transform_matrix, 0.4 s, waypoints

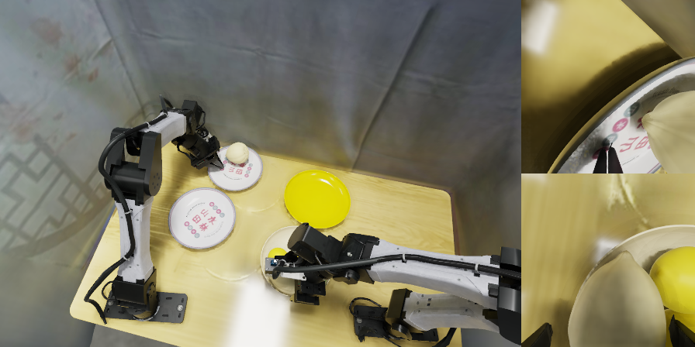R 74 -56 62, -2 41 -91, 100 4 0, 85. L 434 179 19, 2 -53 -85, 33 -80 51, 0. Camera -129 24 855, 54 2 -84, 6 -100 1
right matrix: -0.033 0.999 -0.016 0.074 0.913 0.036 0.405 -0.056 0.406 -0.001 -0.914 0.062; gripper: 0.085
left matrix: 0.942 0.334 0.022 0.434 0.295 -0.795 -0.530 0.179 -0.159 0.506 -0.848 0.019; gripper: 0.000

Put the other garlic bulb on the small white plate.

right matrix: -0.025 1.000 -0.014 0.076 0.917 0.028 0.399 -0.053 0.399 -0.003 -0.917 0.057
left matrix: 0.939 0.343 0.007 0.430 0.299 -0.809 -0.506 0.182 -0.168 0.478 -0.862 0.010
